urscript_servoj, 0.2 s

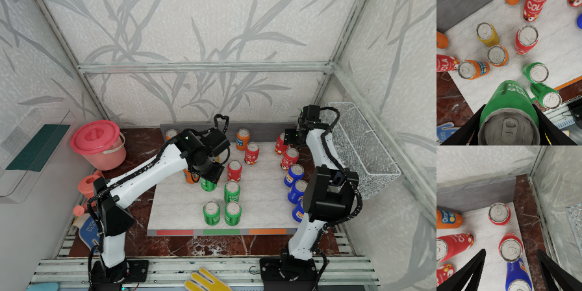R joints -11 105 92 -44 1 0, 465 -404 193, 54 -13 -83, -22 -98 1, 80. L joints -53 114 118 -79 -9 -24, 280 -21 226, 29 -12 -95, -45 -89 -3, 65. Camera -130 -57 877, 64 0 -77, -1 -100 -1
servoj([-0.1984, 1.8323, 1.6126, -0.7630, 0.0214, 0.0075]) # right
rq_move(40) # right
servoj([-0.9246, 1.9839, 2.0590, -1.3768, -0.1627, -0.4235]) # left
rq_move(79) # left

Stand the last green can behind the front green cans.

servoj([-0.2021, 1.8528, 1.5836, -0.7837, 0.0121, -0.0009]) # right
rq_move(38) # right
servoj([-0.9280, 1.9569, 2.0881, -1.3791, -0.1647, -0.4266]) # left
rq_move(121) # left
